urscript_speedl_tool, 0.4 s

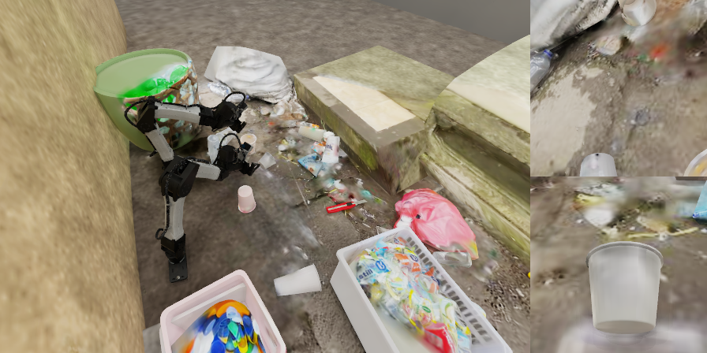R -72 918 867, 65 41 64, 70 1 -72, 94. L -140 799 1065, 39 45 80, 68 45 -58, 94. Camera 1034, 0 77 64, 100 0 0

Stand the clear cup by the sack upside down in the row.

speedl(in_tool([-0.007, -0.006, 0.100, -0.01, 0.01, 0.01]), a=5) # right
rq_move(0) # right
speedl(in_tool([0.001, -0.001, 0.001, 0.00, 0.00, 0.01]), a=5) # left
rq_move(0) # left
